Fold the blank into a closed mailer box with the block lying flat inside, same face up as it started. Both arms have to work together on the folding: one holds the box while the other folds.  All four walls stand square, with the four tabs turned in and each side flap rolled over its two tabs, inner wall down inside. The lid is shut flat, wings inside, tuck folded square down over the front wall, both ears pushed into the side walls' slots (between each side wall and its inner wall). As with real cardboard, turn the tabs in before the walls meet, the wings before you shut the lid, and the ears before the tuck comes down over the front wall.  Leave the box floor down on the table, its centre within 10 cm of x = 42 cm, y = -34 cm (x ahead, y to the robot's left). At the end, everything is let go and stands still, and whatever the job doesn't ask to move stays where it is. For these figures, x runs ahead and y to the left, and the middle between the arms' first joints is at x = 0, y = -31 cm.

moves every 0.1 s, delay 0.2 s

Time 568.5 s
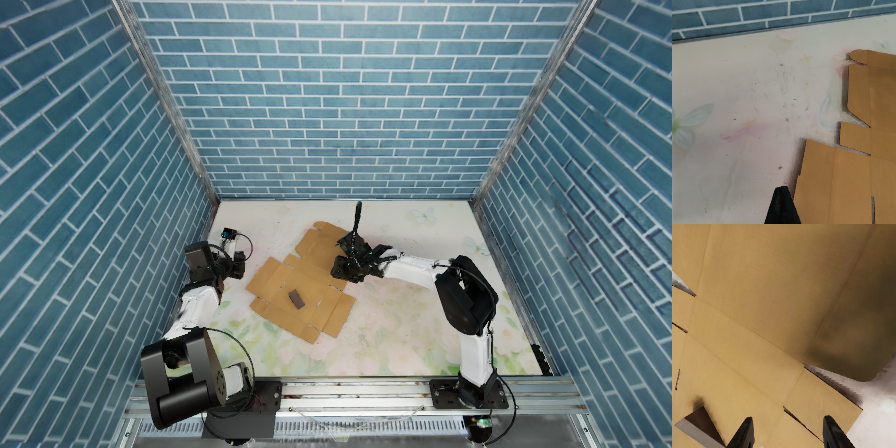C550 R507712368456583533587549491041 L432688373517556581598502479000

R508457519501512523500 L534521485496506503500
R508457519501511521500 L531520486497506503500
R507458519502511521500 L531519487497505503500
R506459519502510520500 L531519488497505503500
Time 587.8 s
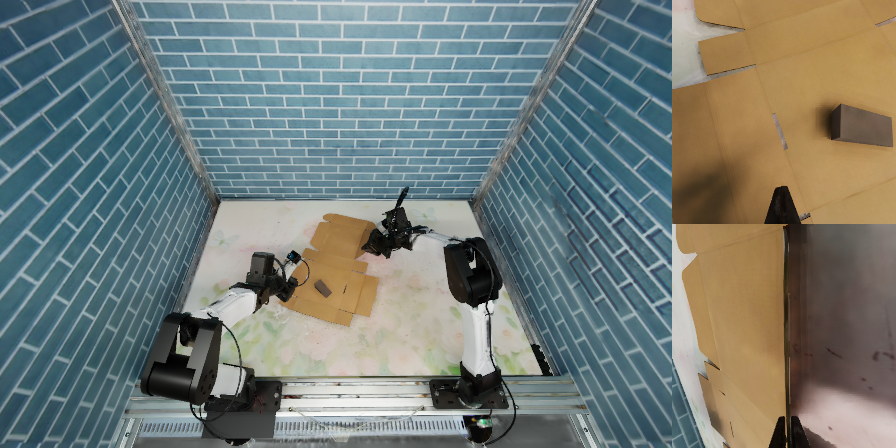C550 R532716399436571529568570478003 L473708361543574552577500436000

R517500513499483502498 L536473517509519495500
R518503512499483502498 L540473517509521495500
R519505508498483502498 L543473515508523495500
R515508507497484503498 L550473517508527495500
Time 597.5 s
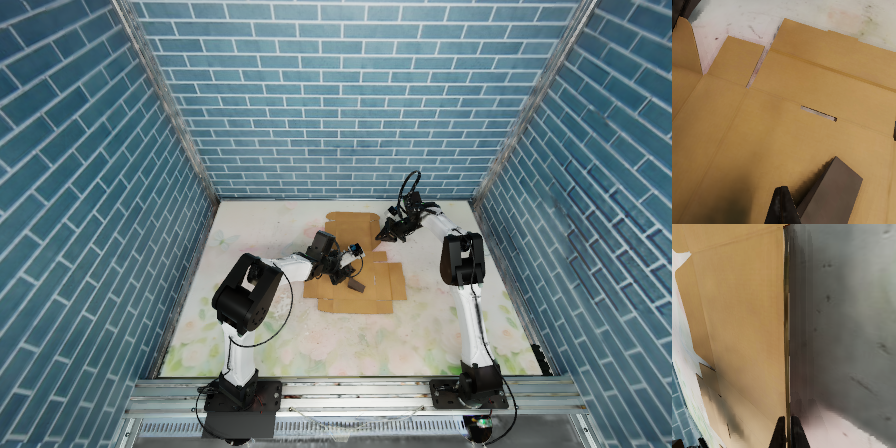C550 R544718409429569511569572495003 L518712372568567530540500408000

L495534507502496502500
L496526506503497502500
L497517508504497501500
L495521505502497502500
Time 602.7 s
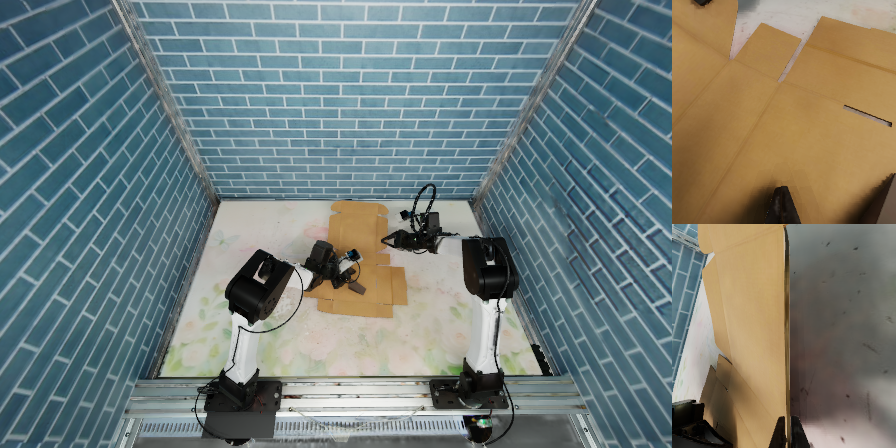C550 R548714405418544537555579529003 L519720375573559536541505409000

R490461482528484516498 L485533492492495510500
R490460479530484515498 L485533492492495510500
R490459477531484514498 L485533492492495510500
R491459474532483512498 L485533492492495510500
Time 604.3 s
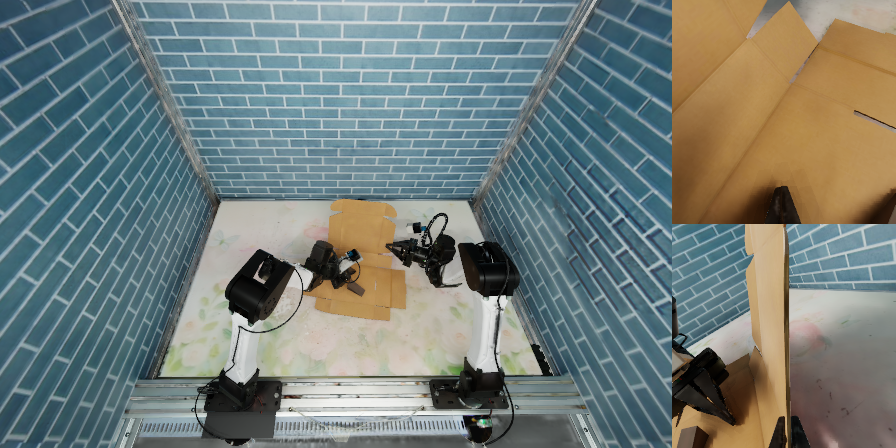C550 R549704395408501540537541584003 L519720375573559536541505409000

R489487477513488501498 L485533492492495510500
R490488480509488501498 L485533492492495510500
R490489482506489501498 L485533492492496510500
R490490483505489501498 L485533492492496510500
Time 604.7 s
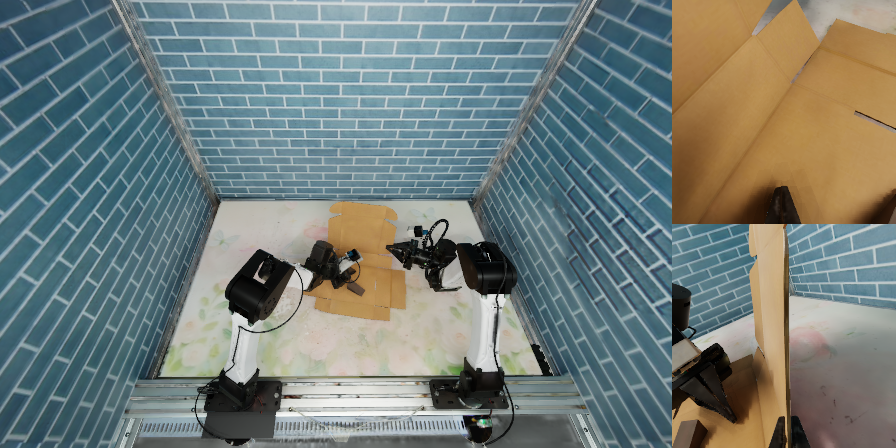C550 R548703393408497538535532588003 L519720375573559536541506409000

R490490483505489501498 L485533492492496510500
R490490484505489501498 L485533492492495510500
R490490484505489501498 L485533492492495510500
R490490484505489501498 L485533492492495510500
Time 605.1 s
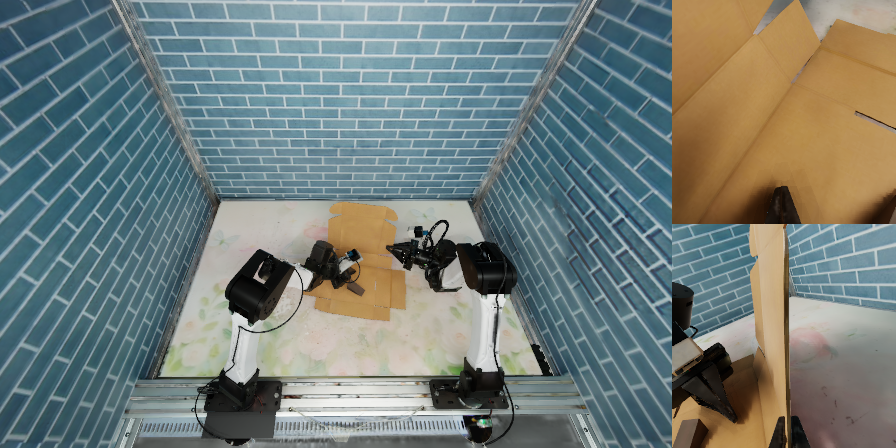C550 R548703393408497538535532588003 L519720375573559536541506409000

R490490484505489501498 L485533492492496510500
R490490484504489501498 L485533492492496510500
R490490484504489501498 L485533492492496510500
R490490484504489501498 L485533492492495510500
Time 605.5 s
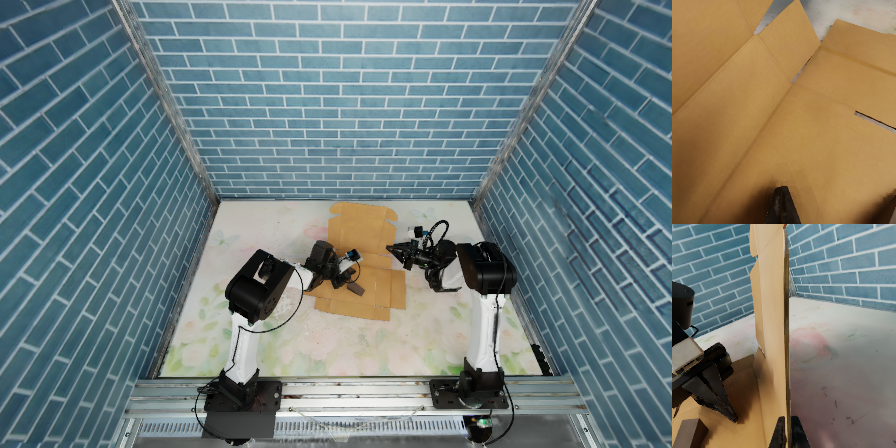C550 R548703393407497538535531588003 L519720375573559536541506409000

R490490484504489501498 L485533492492495510500
R490491484504489501498 L485533492492495510500
R490490484504489501498 L485533492492496510500
R490491485504490501498 L485533492492496510500
R490492486504490500498 L485533492492496510500
R490492486504491500498 L485533492492495510500
R490492486503491500498 L485533492492495510500
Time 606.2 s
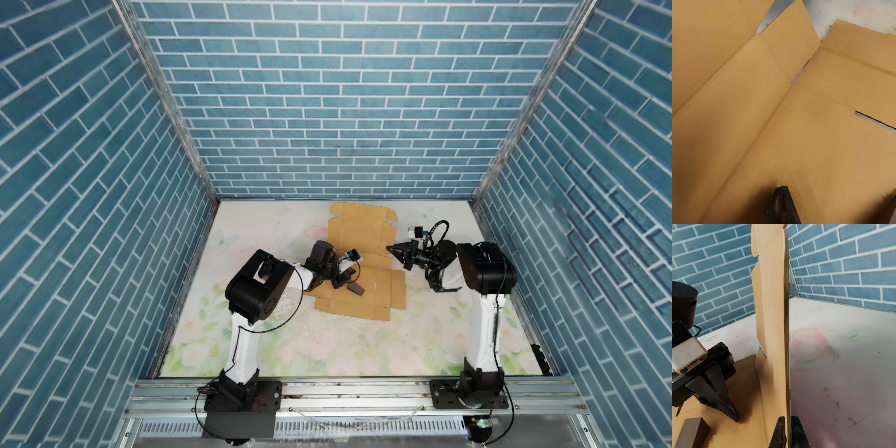C550 R548703392407496537534531589003 L519720375573559536541506409000

R490492486503491500498 L485533492492496510500
R490492486503491500498 L485533492492496510500
R490492486503491500498 L485533492492495510500
R490492486503491500498 L485533492492495510500
R491492487503491500498 L485533492492495510500
R491493488503491500498 L485533492492496510500
R491493488503491500498 L485533492492496510500
R491493488503492500498 L485533492492496510500
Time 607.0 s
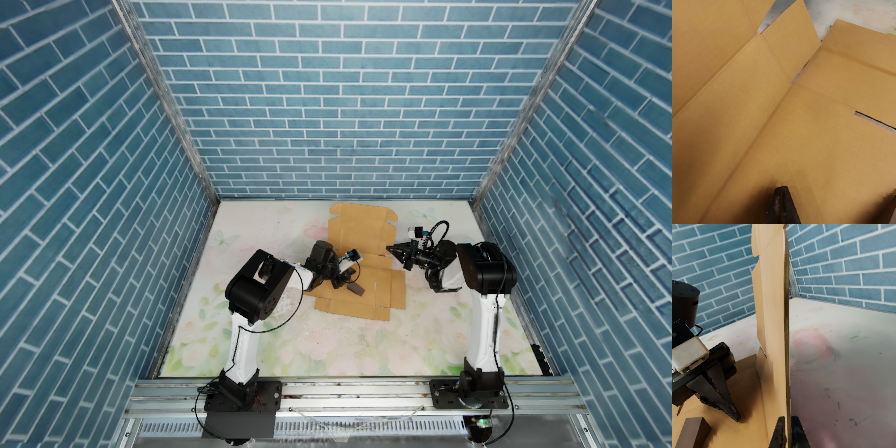C550 R548702392407496537534530589003 L519720375572559536541506409000

R491493489502492500498 L485533492492496510500
R492494489502492500498 L485533492492496510500
R492494489502492500498 L485533492492496510500
R492493490495492502498 L485533492492496510500
R492492492488492503498 L486533492492496510500
R492491493481492504498 L485533492492496510500
R492490494476492504498 L485533492492496510500
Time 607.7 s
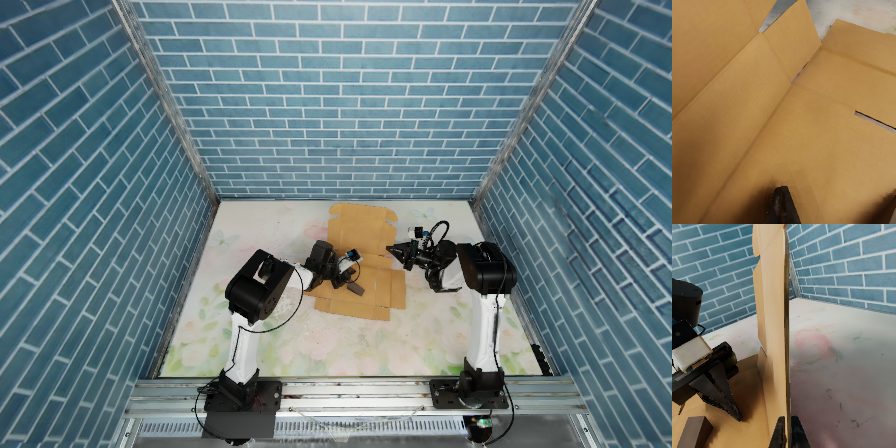C550 R548702392407496536533532589003 L519720375572559536541506409000

R493490495474492505498 L485533492492496510500
R493490496474492505498 L485533492492496510500
R493489496474492505498 L486533491492496510500
R493488497474492505498 L486533491492496510500
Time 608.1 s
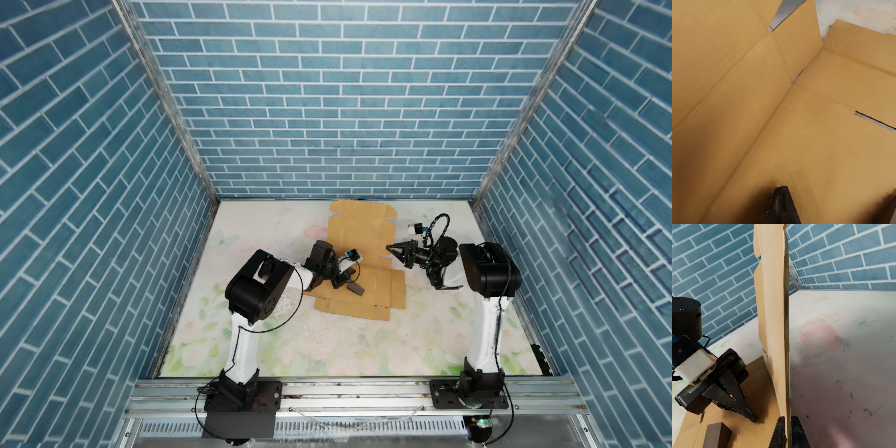C550 R548702391406500535530552580003 L519720375572559536541506409000

R493486497474493506498 L486533491492496510500
R494484497475493506498 L486533491492496510500
R494482497476493506498 L486533491492496510500
R494479498477493506498 L486533491492496510500
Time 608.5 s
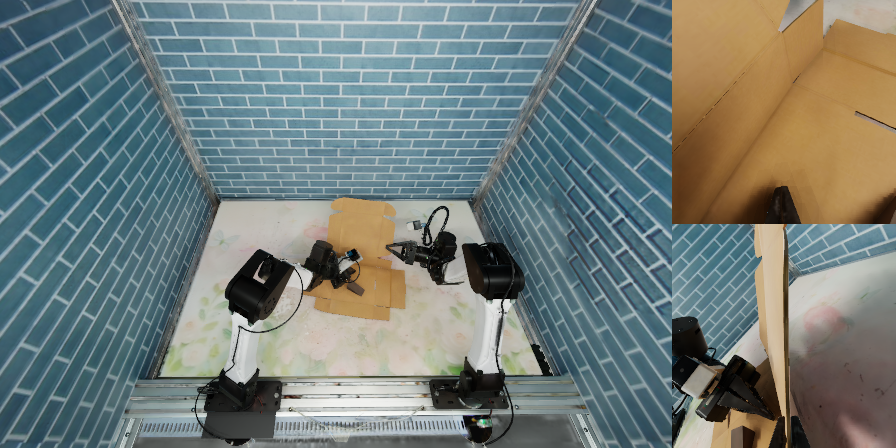C550 R547703391406505534527573563003 L519720375572559536541506409000

R494477498485493505498 L486533491492496510500
R494475497493493504498 L486533491492496510500
R494473496500493504498 L486533491492496510500
R494472496503493504498 L486533491492496510500
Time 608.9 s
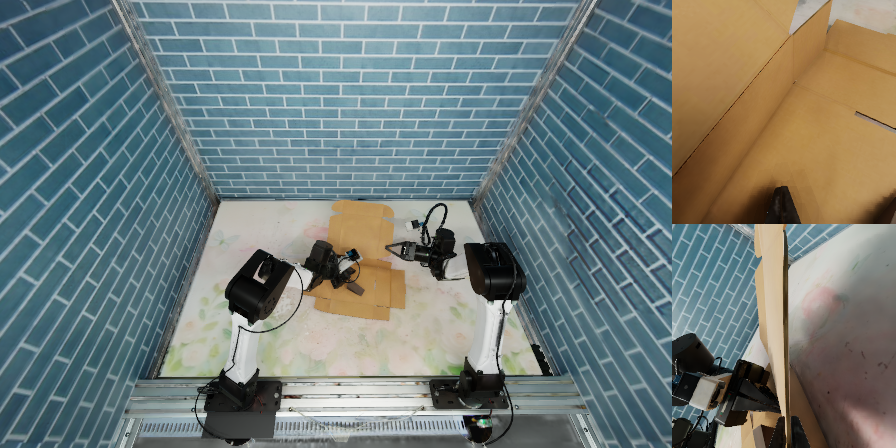C550 R547705391406510532524586545003 L519720375572559536541506409000

R494472496505493503498 L486533491492496510500
R494472496506493503498 L486533491492496510500
R494471496506493503498 L486533491492496510500
R494471496506493503498 L486533491492496510500
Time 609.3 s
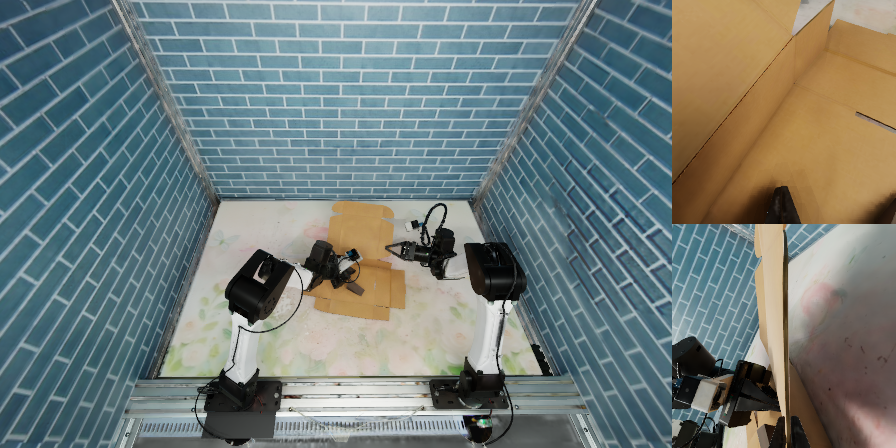C550 R547705390406510532524587543003 L519720375572559536541506409000

R494471496506493503498 L486533491492496510500
R494471496506493503498 L486533491492496510500
R496472496513497500498 L486533491492496510500
R499474496520500497498 L486533491492496510500
R500477495528501495498 L486534490491496510500
R501481495533502495498 L485536489490496511500
R501483496536502495498 L484537489490495511500
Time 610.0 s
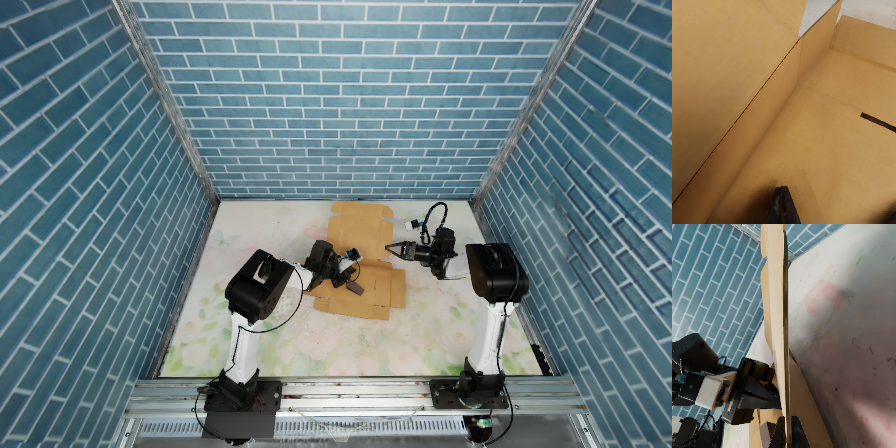C550 R547703389406510532525583549003 L520719375573557537541506409000

R502484497539502495498 L484537489490495511500
R502484498540503495498 L485536489490496511500
R502485499540503495498 L485536489490496511500
R503487502534504496498 L485536489490496511500
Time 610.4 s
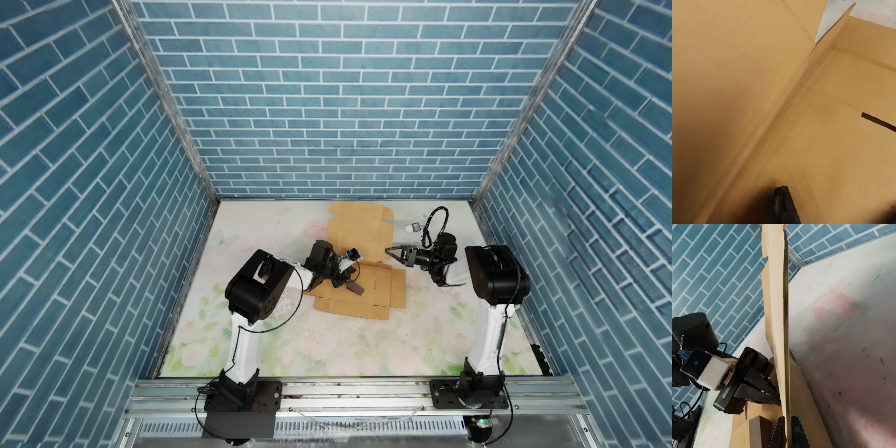C550 R546702386405505532526568568003 L520719376573557537541507409000

R503488503534504497498 L485536489490496511500
R503490503535505497498 L484537489490496511500
R503491503532505497498 L485536489490496511500
R504491505525506498498 L485536488490496511500
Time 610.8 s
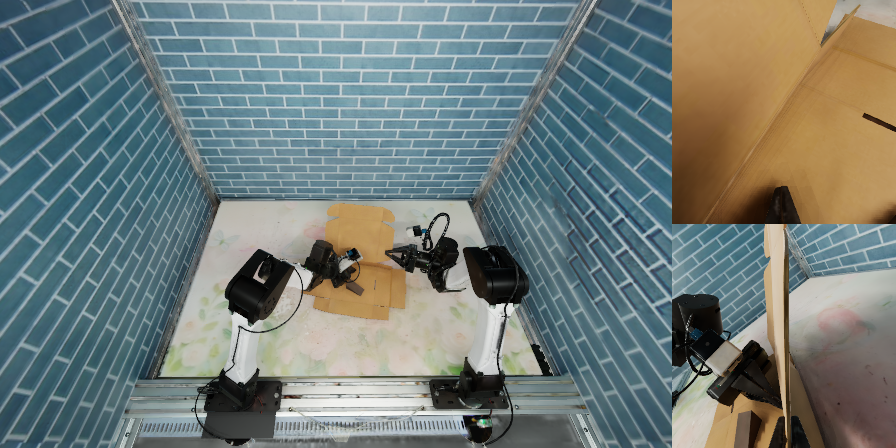C550 R546700384405501531527551582003 L519719376573557537541507409000

R504491508519506498498 L485536488490496510500
R504492509516506499498 L485536488490496510500
R504492510514506499498 L485536488490496510500
R505492510513506500498 L485536488490496510500
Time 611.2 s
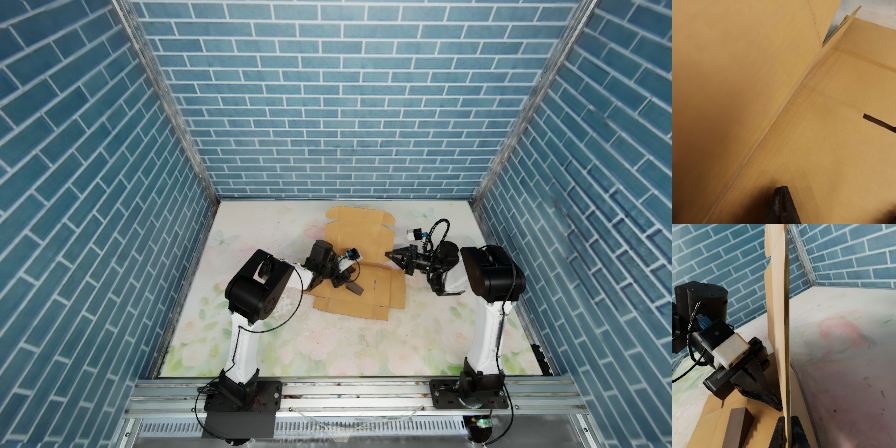C550 R545700383405499530527542587003 L519719376573558538542507409000

R504492510513506500498 L485536488490496511500
R505492510513506500498 L485536488490496511500
R505492510513506500498 L485536488490496510500
R505492510512506500498 L485536488490496510500
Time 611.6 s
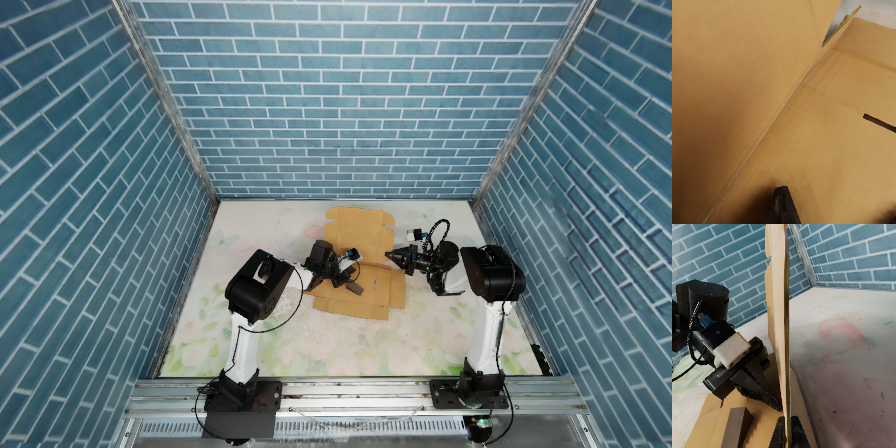C550 R545700383405498530527541587003 L519719376573558538542507409000

R505492510512506500498 L485536488490496510500
R505494513512506500498 L485536488490496511500
R505495516512506500498 L485536488490496511500
R506495519512506500498 L485536488490496510500
R506496521511507500498 L485536488490496510500
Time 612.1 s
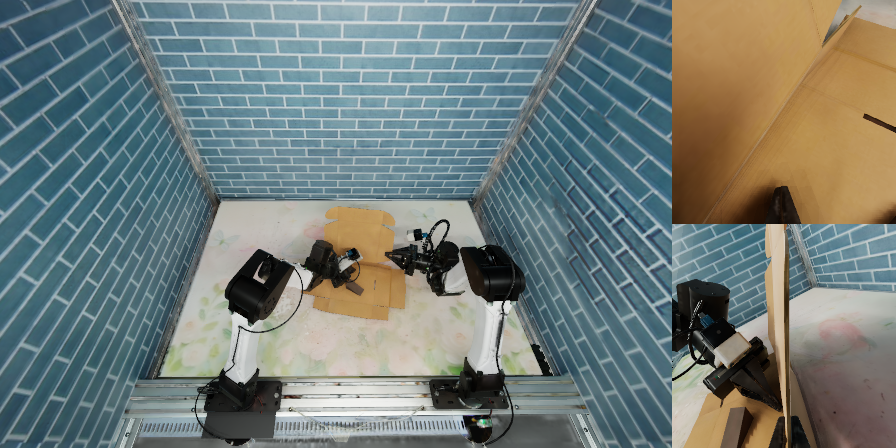C550 R545700383404498529526540588003 L519719376572558538542507409000

R507496521510507500498 L486536487490497510500
R508497522510508500498 L487536487490497510500
R508498524510509500498 L487536486489497510500
R509498523509510500498 L487536486489497510500
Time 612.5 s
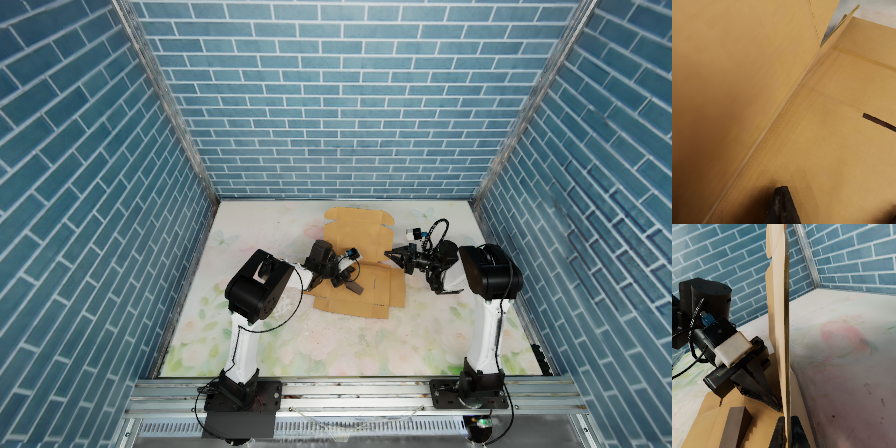C550 R545700384404497527524539589003 L519719376572558539543508410000

R509498522509510500498 L487536485489498510500
R509498521508510500498 L488536484489498509500
R510498521508511500498 L488536484489498509500
R510498521508511500498 L488536484489498509500
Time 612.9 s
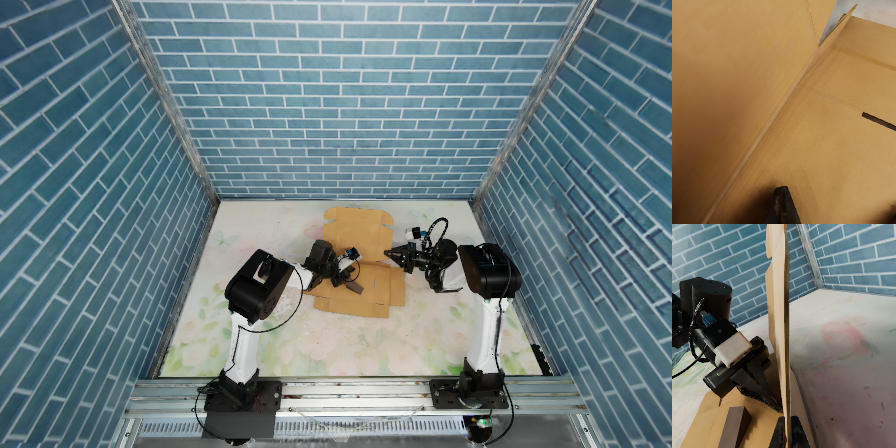C550 R545700385403497526523538590003 L519719377571558539543508410000

R510498520508511500498 L488536484489498509500
R510498520508511500498 L488536484489498509500
R510498520508511500498 L488536484489498509500
R510498520508511500498 L488536484489498509500
R510498521508511500498 L488536484489498509500
R509498519508510500498 L488536484489498509500
R508497518506510500498 L488535483488499509500
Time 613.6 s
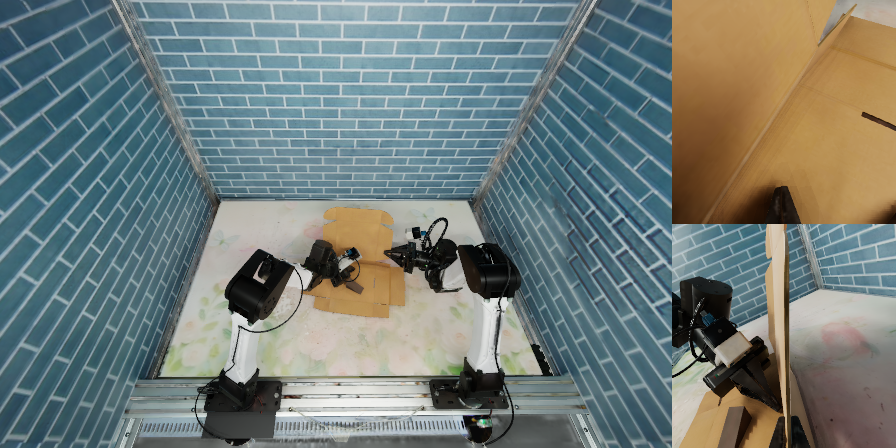C550 R544700386403496526523536590003 L519720377571558540544509410000

R508497516506510499498 L489535483488499509500
R509497516505510500498 L489535483488499509500
R509497517505510500498 L489535483488499509500
R509497516505510500498 L489535483488499509500
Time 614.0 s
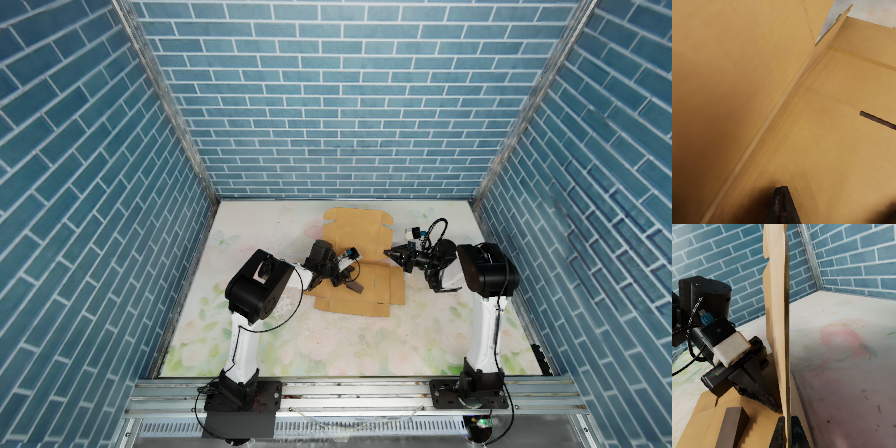C550 R544700386403496526523536591003 L519720377571558540544509411000

R508497516505510500498 L489535483488499509500
R508497516505510500498 L489535483488499509500
R508497516505510500498 L489535483488499509500
R508497516505510500498 L489535483488499509500
R509497516505510500498 L489535483488499509500
R508496516505509500498 L489535483488499509500
R507496514505509499498 L489535482488499509500
R506496513504508499498 L489534482488499509500
R506496513504508500498 L489534482488499509500
R506496513503508500498 L489534482488499508500
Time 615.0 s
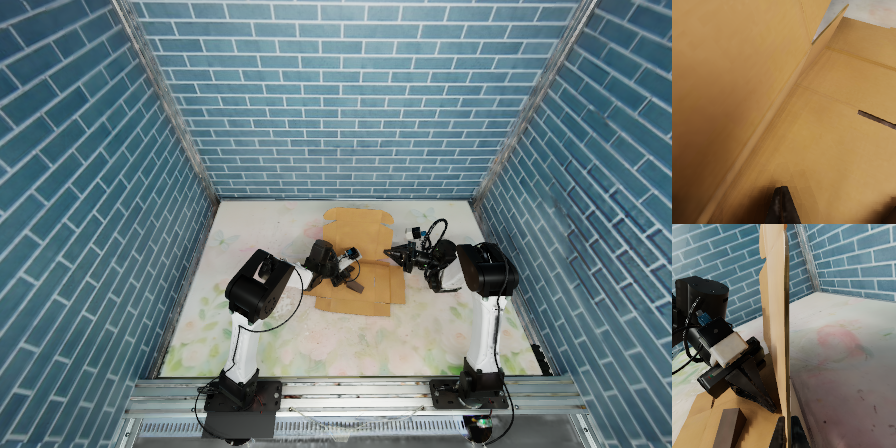C550 R545700387404496527524534591003 L519720377571558540544509411000

R506496513503508500498 L489534482488499508500
R507497517497508500498 L489534482488499508500
R507498520491507500498 L489534482488499509500
R507499520491507500498 L489534482488499509500
R507499519488507501498 L489534482488499508500
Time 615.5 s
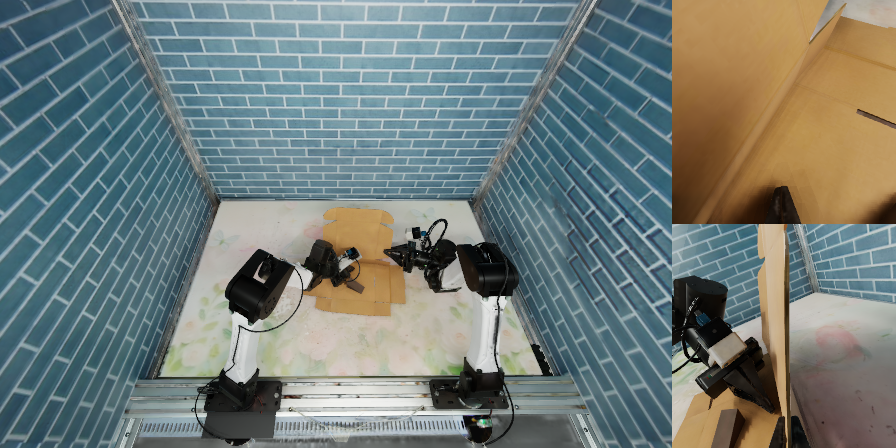C550 R545701388404497528525536590003 L518720378570558541544509411000

R507500518486507501498 L489534481488499508500
R507499516487506501498 L490534481488500508500
R508499516486506500498 L490534481488500508500
R508500516484506500498 L490533481488500508500
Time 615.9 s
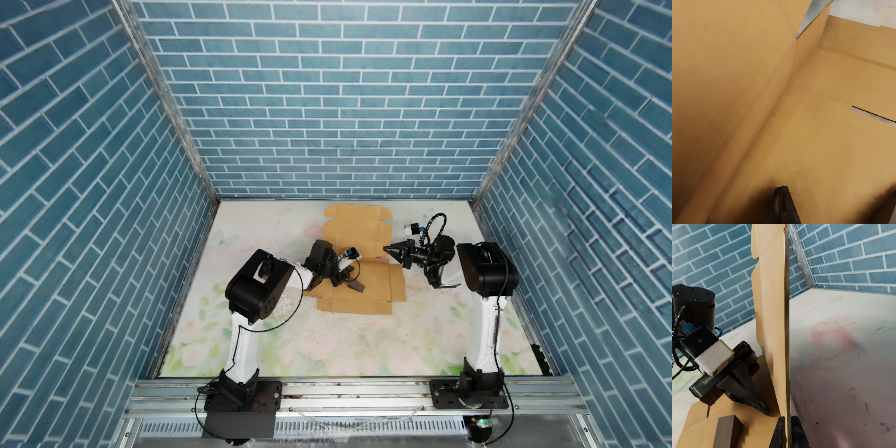C550 R545701390404498529525544586003 L518720378570559541545509411000

R508500515486506500498 L490533481488500508500
R508500511489506500498 L490533481488500508500
R508499509492506500498 L490533481488500508500
R508499508494506500498 L490533481488500508500
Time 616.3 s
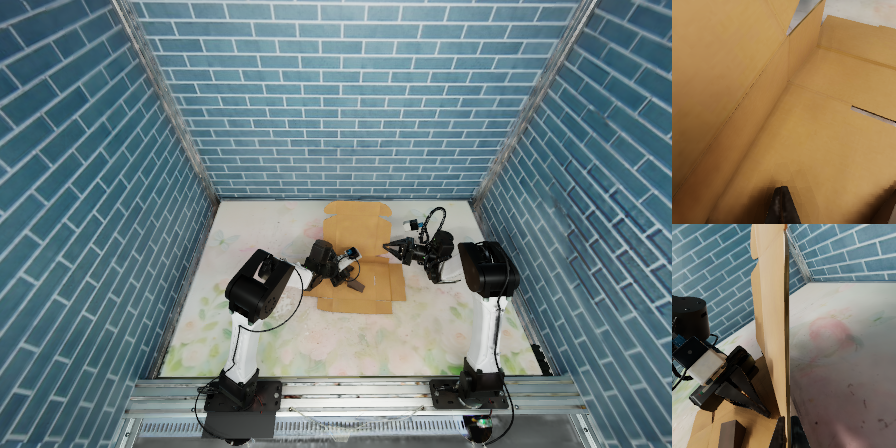C550 R545701392404501529525551582003 L518720378570559541545509411000

R508499508494506500498 L490533481488500508500
R507499507494506500498 L490533481488500508500
R508499507494506500498 L490533481488500508500
R508499507495506500498 L490534481488500508500
R508499507495506500498 L490534481488500508500
R508499507495506500498 L490533481488500508500
R507499507495506500498 L490533481488500508500
R507499507495506500498 L490533481488500508500
R507499507495506499498 L490533481488500508500
R507499507495505499498 L490534481488500508500
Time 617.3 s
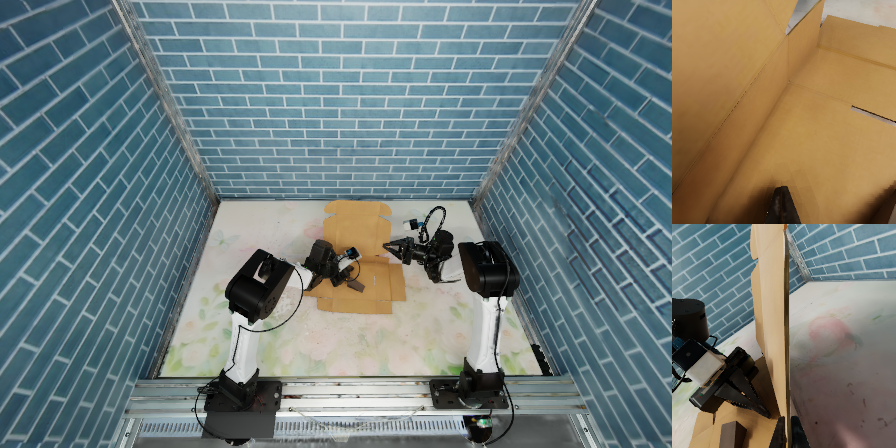C550 R545702392404501529525552581003 L518720378570559541545509411000

R507499507495505499498 L490534481488500508500
R507499506496505500498 L490533481488500508500
R507499505497505500498 L490533481488500508500
R507499505498504500498 L490533481488500508500
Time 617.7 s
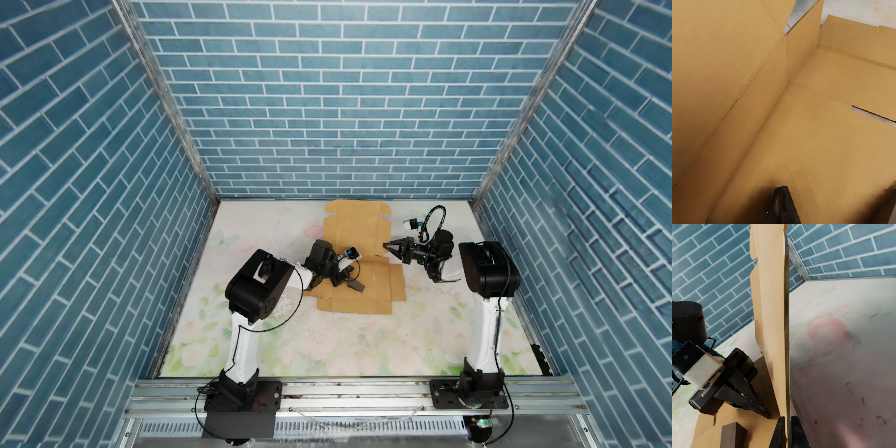C550 R545702393405502530526554580003 L518720378570559541545509411000

R507499505498504500498 L490533481488500508500
R507499505498504500498 L490533481488500508500
R507499505498504500498 L490534481488500508500
R507499505498504500498 L490534481488500508500
R507499505498504500498 L490533481488500508500
R506499505498504499498 L490533481488500508500
R505499504499504499498 L490534481488500508500
R505499504500503499498 L490534481488500508500
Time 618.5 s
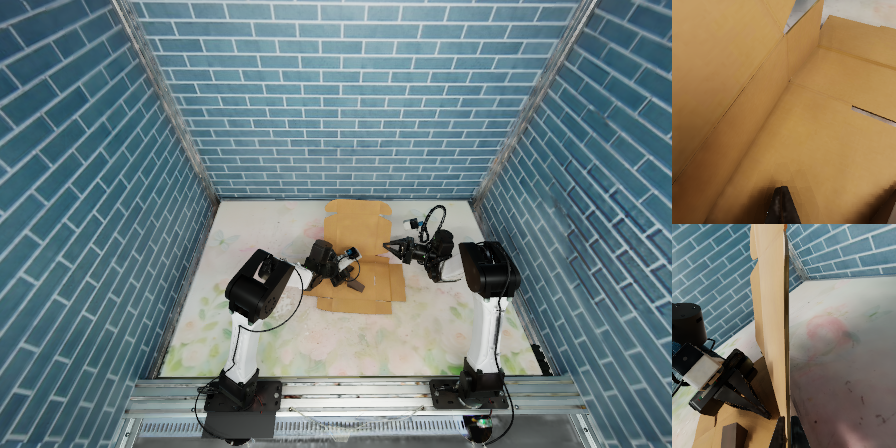C550 R545702393405502531527556579003 L518720378570559541545509411000

R504498503 L490533481488500508500
R504498503 L490533481488500508500
R504498502 L490533481488500508500
R507498501501502499514 L490533481488500508500
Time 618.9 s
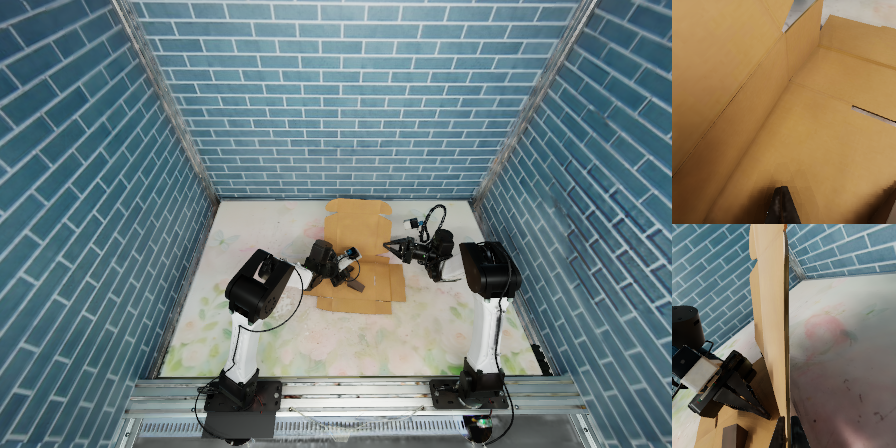C550 R545702393405503532528557577004 L518720378570559541545509411000

R510498500501502499509 L490533481488500508500
R517498496500499496506 L490534481488500508500
R516503486497493493500 L490534481488500508500
R515509479493489490500 L490533481488500508500
R516512474491486489500 L490533481488500508500
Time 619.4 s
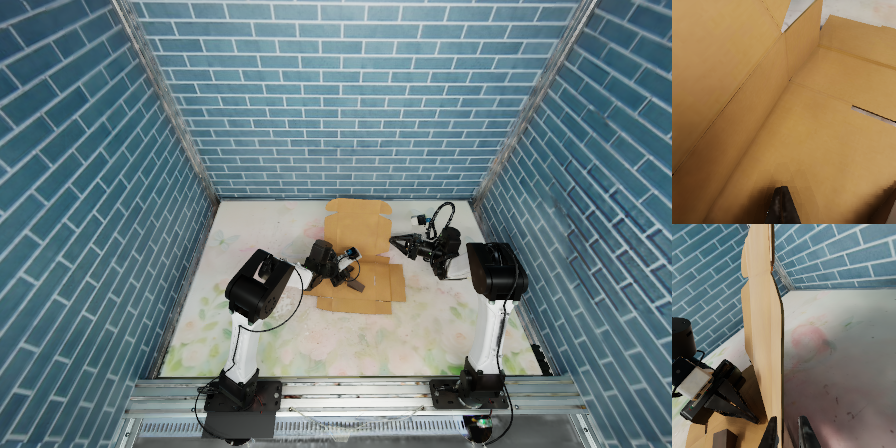C550 R553698397408505539536553577012 L518720378570559541545509411000

R509518469484487492500 L490533481488500508500
R503524462478489496500 L490534481488500508500
R495528457471493500500 L490534481488500508500
R491526459469498502500 L490533481488500508500
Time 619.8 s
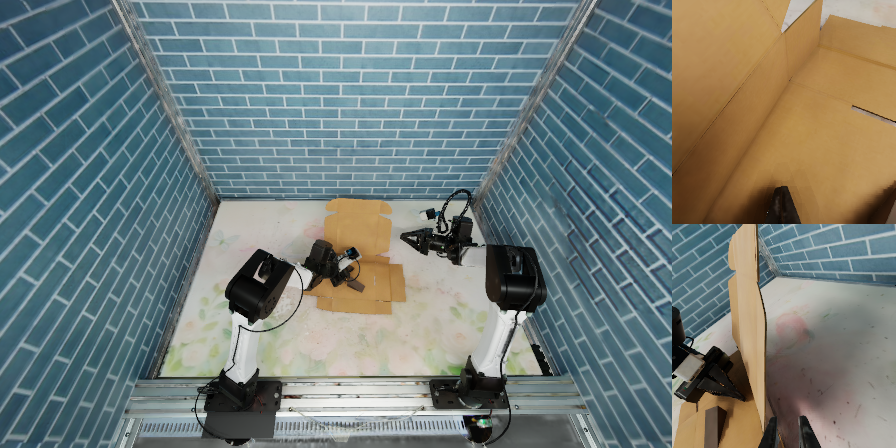C550 R562698395409520536541554574012 L518720378570559541545509411000

R491521463469501502500 L490533481488500508500
R492519465468503502500 L490533481488500508500
R492520467467505502500 L490534481488500508500
R492521467466506503500 L490533481488500508500
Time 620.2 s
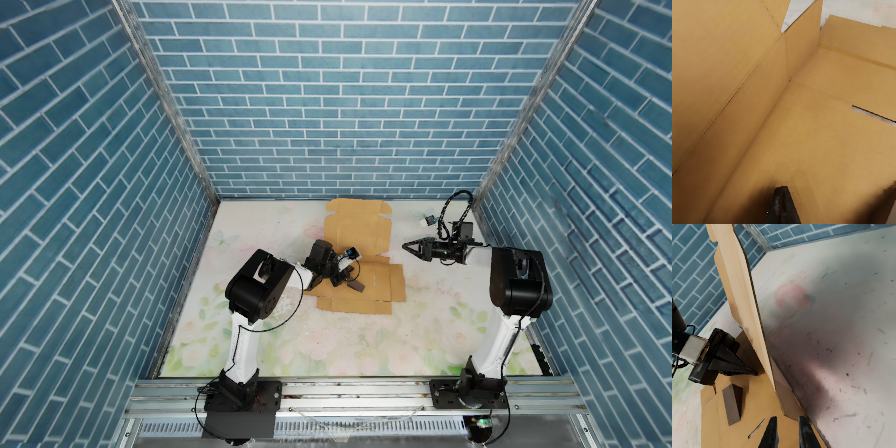C550 R563702389411529536546566560012 L518720378570559541545509411000

R491522466466506503500 L490533481488500508500
R491521467466506503500 L490534481488500508500
R491521467466506503500 L490533481488500508500
R491520466465506503500 L490533481488500508500
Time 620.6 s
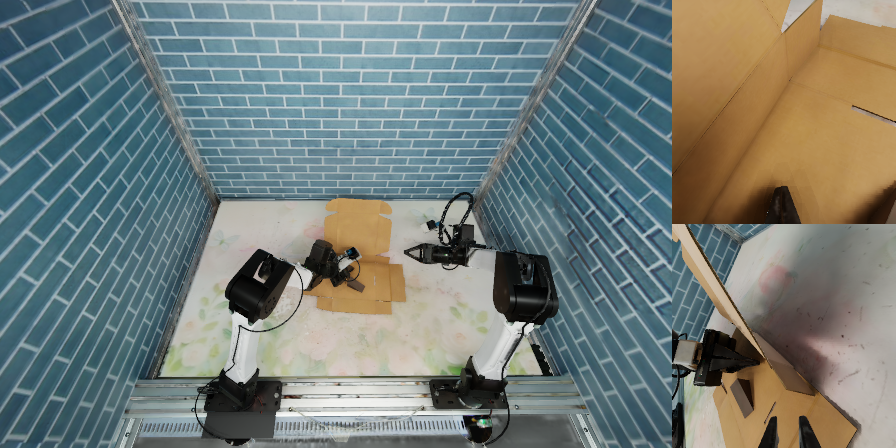C550 R565705384416540537552577536012 L518720378570559541545509411000

R489517470473503504500 L490533481488500508500
R489516470474503504500 L490533481488500508500
R488515471476502504500 L490533481488500508500
R487514470476502504500 L490534481488500508500
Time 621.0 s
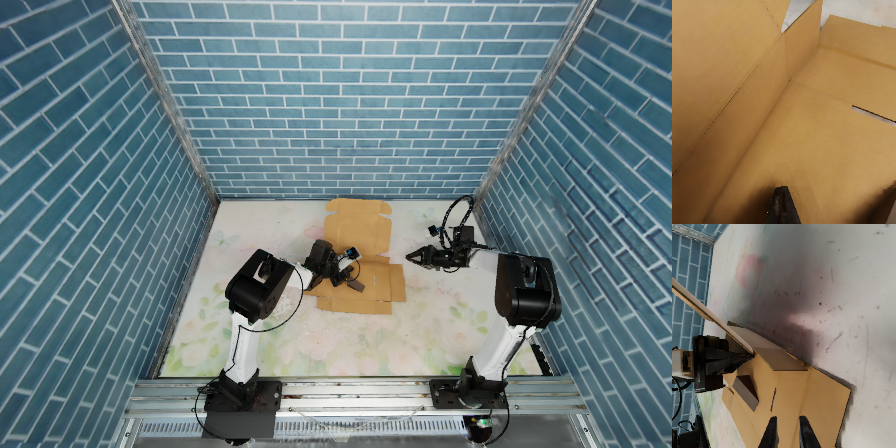C550 R566707380420548536556582513012 L518720378570559541545509411000

R486512473480500505500 L490533481488500508500
R486511473481499505500 L490533481488500508500
R485512472480499505500 L490533481488500508500
R485512471479500504500 L490533481488500508500
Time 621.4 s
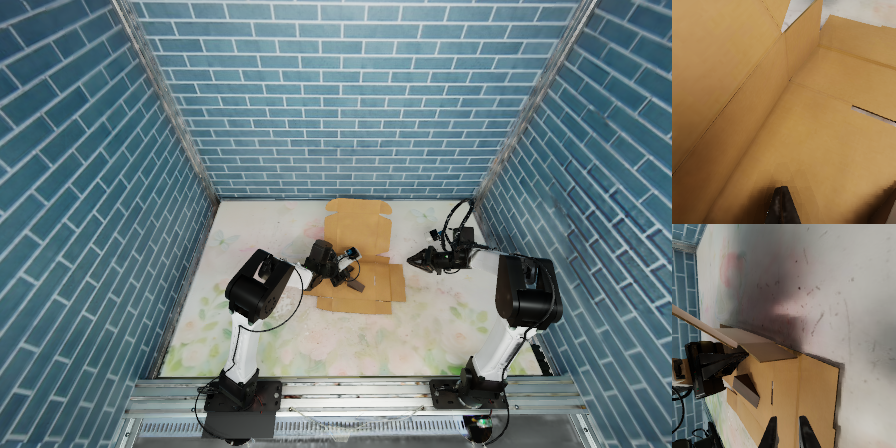C550 R567709377423554535557582498012 L518720378570559541545509411000

R485510472480500504500 L490533481488500508500
R485508475484498505500 L490533481488500508500
R484506478488497505500 L490533481488500508500
R484505480490496505500 L490533481488500508500
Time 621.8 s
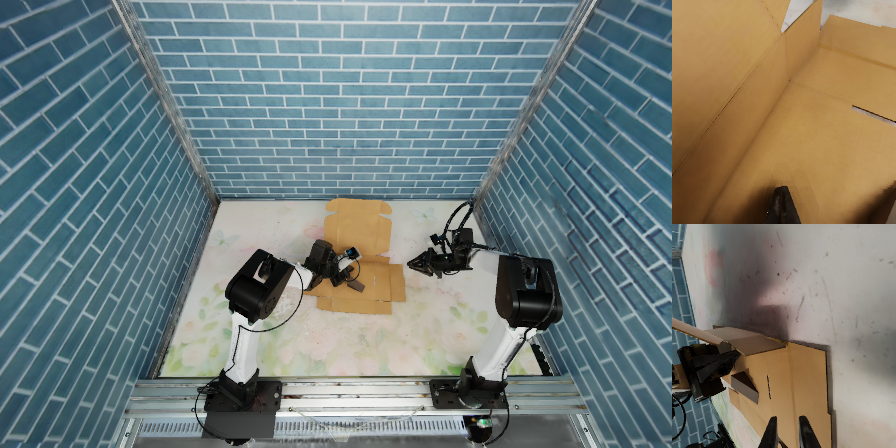C550 R567711374425558532557581485012 L518720378570559541545509411000

R484504481492495505500 L490533481488500508500
R484503481492494506500 L490534481488500508500
R483503481493494506500 L490533481488500508500
R483503482493494506500 L490533481488500508500
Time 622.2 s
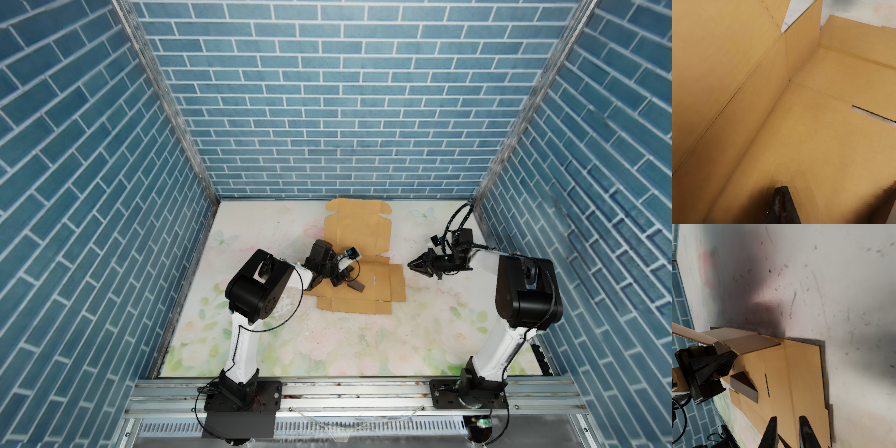C550 R567711374426559531557580482012 L518720378570559541545509411000

R484503482494494506500 L490533481488500508500
R484503482494494506500 L490533481488500508500
R483503482494494506500 L490533481488500508500
R483503482494494506500 L490533481488500508500
R484503482494494506500 L490533481488500508500
R484502482494494506500 L490533481488500508500
R483503482494494506500 L490533481488500508500
R484503482494494506500 L490533481488500508500
R484503482494494506500 L490533481488500508500
R483503482494494506500 L490533481488500508500
R483503482494494506500 L490533481488500508500
R484503482494494506500 L490533481488500508500
R484503482494494506500 L490533481488500508500
R484503482494494506500 L490533481488500508500
R483502482494494506500 L490533481488500508500
R483502482494494506500 L490533481488500508500
R485502484494495506500 L490533481488500508500
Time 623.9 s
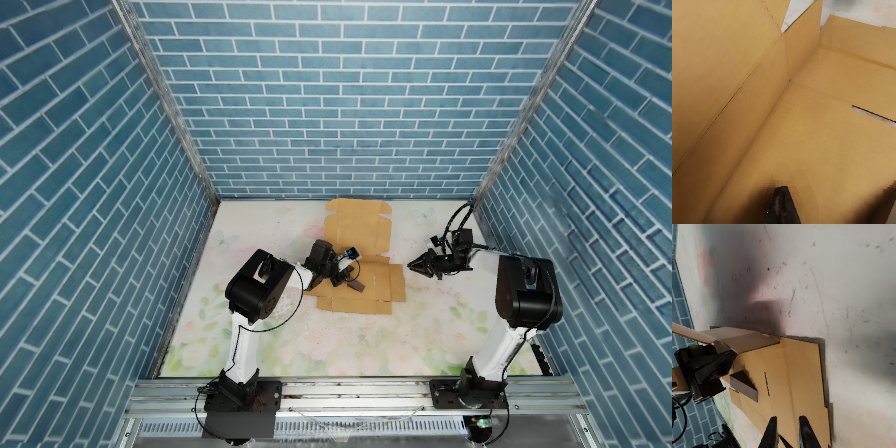C550 R567711373425559530557580482012 L518720378570559541545509411000

R487502485495495506500 L490533481488500508500
R487502485495495506500 L490533481488500508500
R487502486495495506500 L490533481488500508500
R487502486495495506500 L490533481488500508500
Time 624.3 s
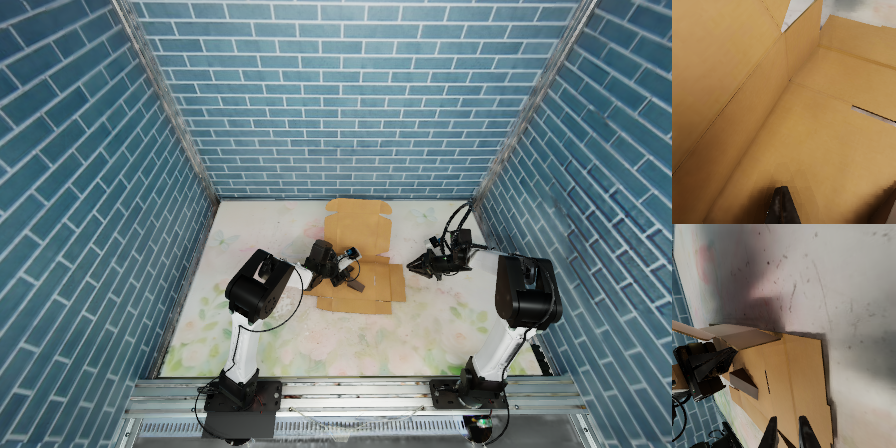C550 R567711372425560529557580482012 L518720378570559541545509411000

R487502486495495506500 L490533481488500508500
R487501486496495506500 L490534481488500508500
R487501487496495506500 L490533481488500508500
R487501487496495506500 L490533481488500508500
R487501487496495506500 L490533481488500508500
R487501487496495506500 L490533481488500508500
R487501487496495506500 L490533481488500508500
R489502488496496505500 L490533481488500508500
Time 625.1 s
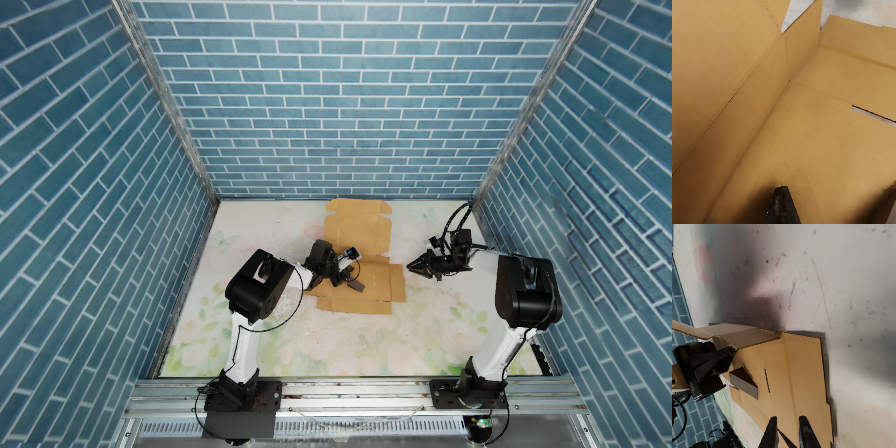C550 R566711372425559529556581481012 L518720378570559541545509411000

R492503490497497503500 L490533481488500508500
R496504493497498502500 L490533481488500508500
R498504495 L490533481488500508500
R498503496 L490533481488500508500
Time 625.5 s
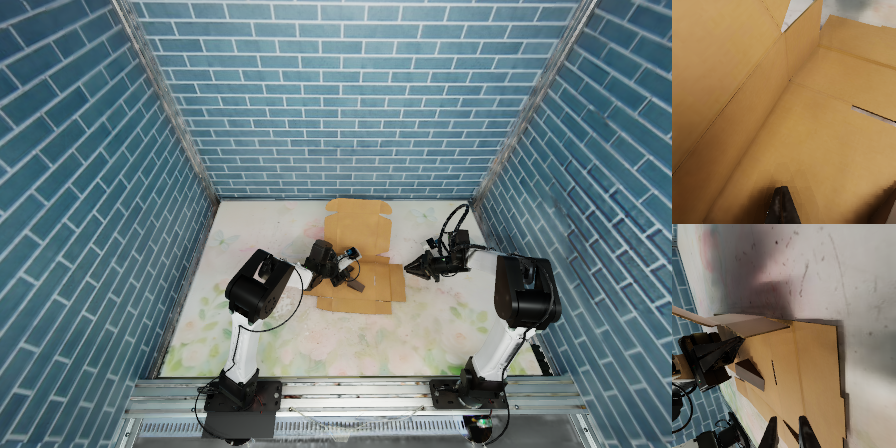C550 R564711370422557525554582482012 L518720378570559541545509411000

R499504497 L490533481488500508500
R499504498 L490533481488500508500
R499504498 L490533481488500508500
R499504498 L490533481488500508500
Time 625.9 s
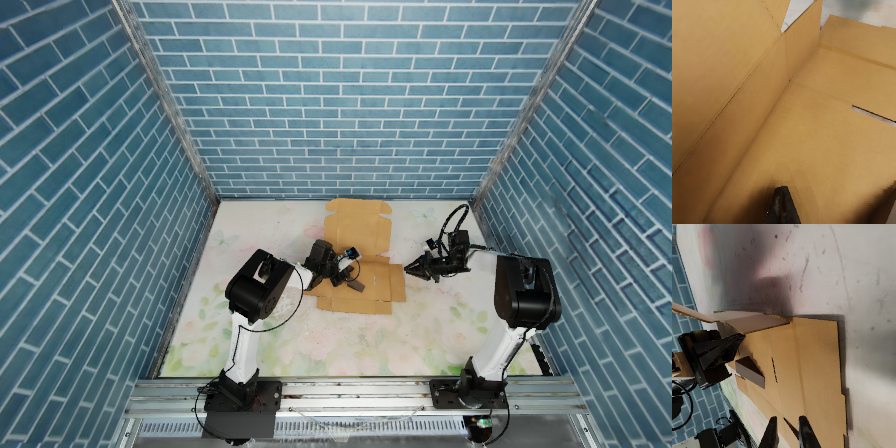C550 R564711369422557525554582482012 L518720378570559541545509411000

R499504498 L490533481488500508500
R499504498 L490533481488500508500
R499504498 L490533481488500508500
R499504498 L490533481488500508500
R499504498 L490534481488500508500
R499504499 L490533481488500508500
R500503499 L490533481488500508500
L490533481488500508500
L490533481488500508500
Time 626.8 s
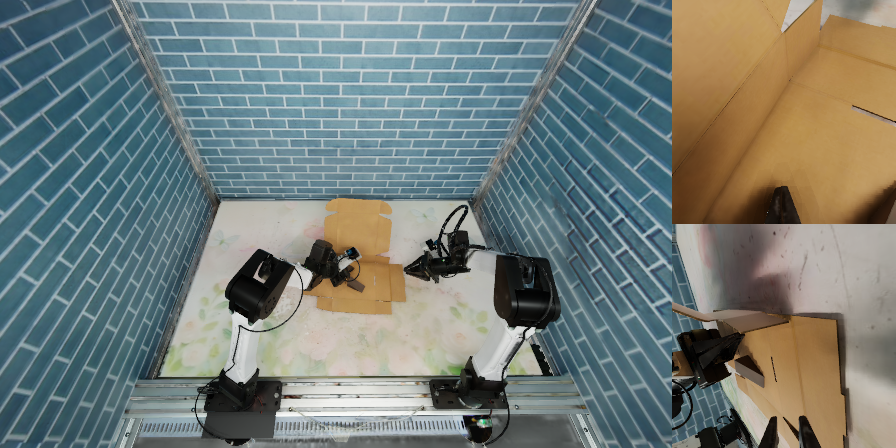C550 R563711369421557524554582481012 L518720378570559541545509411000

L490533481488500508500
R495504513500500499488 L490533481488500508500
R490507527500500498488 L490533481488500508500
R487508538 L490533481488500508500
